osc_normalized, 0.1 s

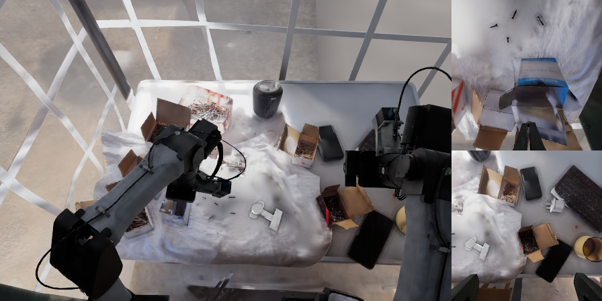R 272 -301 303, 45 -2 -89, -2 -100 1, 92. L 275 112 144, 1 17 -98, -100 8 0, 4. Camera -6 -19 903, 47 2 -88, 2 -100 -2

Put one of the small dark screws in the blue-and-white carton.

[0.000, 0.000, 0.000, 0.000, 0.000, 0.000, -1.00, -0.008, 0.007, -0.029, 0.004, 0.011, 0.003, 1.00]
